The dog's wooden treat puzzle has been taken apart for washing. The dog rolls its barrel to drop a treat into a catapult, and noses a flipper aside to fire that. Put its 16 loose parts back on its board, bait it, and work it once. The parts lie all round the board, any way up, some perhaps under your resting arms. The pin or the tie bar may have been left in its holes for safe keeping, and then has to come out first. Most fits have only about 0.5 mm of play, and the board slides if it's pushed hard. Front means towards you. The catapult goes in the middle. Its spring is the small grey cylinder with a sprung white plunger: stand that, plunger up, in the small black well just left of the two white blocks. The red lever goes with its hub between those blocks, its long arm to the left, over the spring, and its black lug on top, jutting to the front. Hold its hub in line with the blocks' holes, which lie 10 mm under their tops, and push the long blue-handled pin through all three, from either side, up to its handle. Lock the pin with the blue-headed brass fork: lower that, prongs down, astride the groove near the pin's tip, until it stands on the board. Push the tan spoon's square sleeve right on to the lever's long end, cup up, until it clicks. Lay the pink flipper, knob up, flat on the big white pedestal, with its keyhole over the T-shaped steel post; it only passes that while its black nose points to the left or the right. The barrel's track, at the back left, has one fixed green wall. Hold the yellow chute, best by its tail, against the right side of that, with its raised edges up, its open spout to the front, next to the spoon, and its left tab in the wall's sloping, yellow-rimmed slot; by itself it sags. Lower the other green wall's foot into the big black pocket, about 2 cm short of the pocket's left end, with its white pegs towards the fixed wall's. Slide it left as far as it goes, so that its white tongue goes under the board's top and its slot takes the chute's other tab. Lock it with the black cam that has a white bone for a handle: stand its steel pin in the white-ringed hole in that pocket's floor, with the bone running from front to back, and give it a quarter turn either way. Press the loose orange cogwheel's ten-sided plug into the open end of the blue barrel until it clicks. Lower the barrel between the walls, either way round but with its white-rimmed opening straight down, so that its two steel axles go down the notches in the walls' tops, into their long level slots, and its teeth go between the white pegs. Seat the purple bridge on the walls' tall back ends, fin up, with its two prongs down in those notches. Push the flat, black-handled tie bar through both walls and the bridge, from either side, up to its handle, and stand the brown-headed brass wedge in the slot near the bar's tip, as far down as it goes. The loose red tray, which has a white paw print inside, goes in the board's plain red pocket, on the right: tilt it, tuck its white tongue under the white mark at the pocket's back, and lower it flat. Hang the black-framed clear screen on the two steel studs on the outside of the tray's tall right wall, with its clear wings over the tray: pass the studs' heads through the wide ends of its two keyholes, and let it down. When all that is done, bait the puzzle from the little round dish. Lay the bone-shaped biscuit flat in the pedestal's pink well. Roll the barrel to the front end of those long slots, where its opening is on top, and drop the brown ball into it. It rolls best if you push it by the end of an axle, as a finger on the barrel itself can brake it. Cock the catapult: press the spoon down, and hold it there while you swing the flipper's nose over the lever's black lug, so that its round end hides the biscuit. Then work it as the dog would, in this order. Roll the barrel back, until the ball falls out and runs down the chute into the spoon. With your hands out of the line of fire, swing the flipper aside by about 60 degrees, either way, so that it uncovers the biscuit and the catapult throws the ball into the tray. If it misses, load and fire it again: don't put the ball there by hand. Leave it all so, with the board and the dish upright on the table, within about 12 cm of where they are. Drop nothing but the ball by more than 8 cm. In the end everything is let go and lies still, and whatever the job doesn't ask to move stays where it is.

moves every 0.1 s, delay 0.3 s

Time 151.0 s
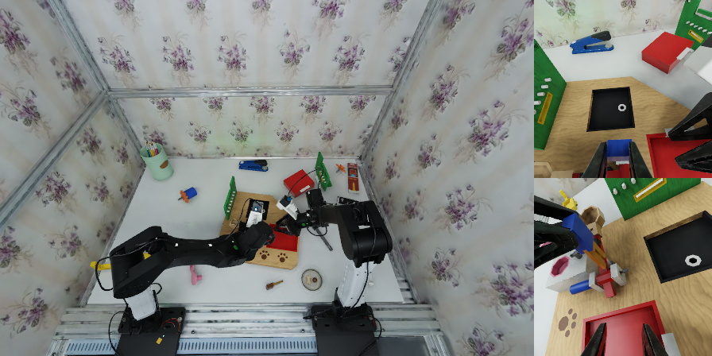C550 R506709359413550506529541586030 L489695362516543589598504481019

L501501505504497497490
L500503504503497498490
L499504504503498498490
L499504504503498499490
